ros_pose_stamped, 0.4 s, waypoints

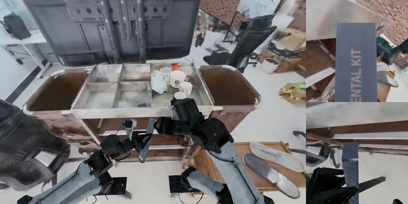R 173 -81 472, 46 54 -71, 14 -83 -54, 68. L 177 -15 394, 51 -85 -10, -70 -48 53, 34. Camera -107 -41 958, 66 0 -75, -2 -100 -2
right_pose: {position: {x: 0.1732, y: -0.0810, z: 0.4724}, orientation: {x: -0.924, y: 0.005, z: -0.248, w: 0.292}}
right_gripper: {position: 0.0684}
left_pose: {position: {x: 0.1768, y: -0.0151, z: 0.3936}, orientation: {x: 0.721, y: -0.173, z: 0.468, w: 0.481}}
left_gripper: {position: 0.0335}

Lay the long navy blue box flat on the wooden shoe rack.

right_pose: {position: {x: 0.1801, y: -0.0723, z: 0.4655}, orientation: {x: -0.917, y: 0.015, z: -0.265, w: 0.298}}
right_gripper: {position: 0.0665}
left_pose: {position: {x: 0.1768, y: -0.0151, z: 0.3937}, orientation: {x: 0.721, y: -0.172, z: 0.468, w: 0.481}}
left_gripper: {position: 0.0000}
